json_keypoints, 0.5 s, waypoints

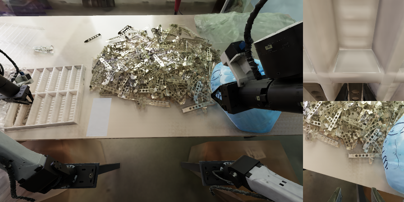R 216 -208 262, 47 13 -87, 27 -96 0, 40. L 312 577 21, -12 -1 -99, 9 -100 0, 23. Camera 54 -7 568, 42 -1 -91, -2 -100 0
{"right": {"points": [159.4, -223.5, 366.0, 208.2, -178.8, 261.5, 224.3, -236.7, 261.6]}, "left": {"points": [325.7, 578.2, 140.6, 313.6, 555.6, 21.4, 309.6, 598.0, 21.4]}}

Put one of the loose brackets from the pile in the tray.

{"right": {"points": [159.7, -223.4, 366.2, 208.4, -178.5, 261.7, 224.7, -236.7, 261.7]}, "left": {"points": [332.3, 533.2, 213.5, 323.1, 509.5, 94.4, 315.7, 550.5, 94.1]}}
